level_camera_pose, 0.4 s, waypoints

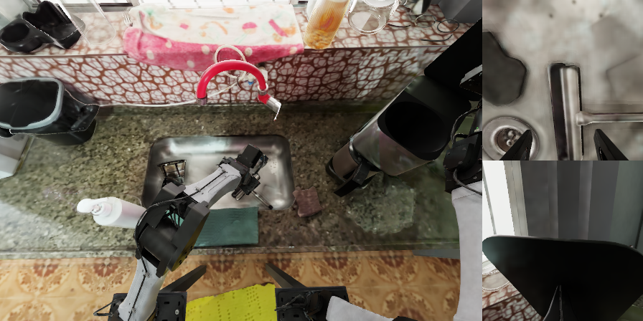R 467 206 295, 51 -17 85, 86 1 -51, 0. L 30 744 229, 18 97 18, 67 1 -75, 63. Camera 679, 1 92 39, 100 -1 0
R617551324551483585586501449000 L507686307518597518567501425063

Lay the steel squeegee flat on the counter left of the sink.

R617551324551483584586501449000 L512685310523595522570500428064
